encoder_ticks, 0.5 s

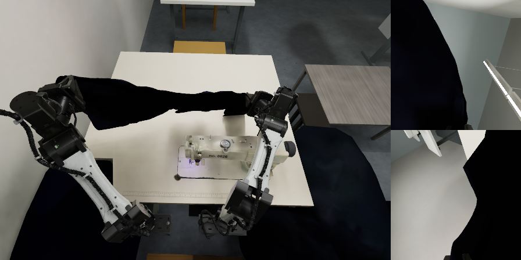R joints -24 90 92 -30 -40 99, 446 -250 370, 89 31 -35, -44 34 -83, 9. L joints 43 78 102 -26 37 -100, 338 344 540, 99 11 -1, -1 18 98, 8. Camera -83 -32 953, 52 0 -85, 2 -100 2
1772,3071,3096,1711,1591,3179,9,2541,2933,3213,1756,2470,913,8

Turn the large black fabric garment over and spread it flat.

1750,3015,3112,1778,1603,3226,0,2530,2940,3283,1799,2416,907,0
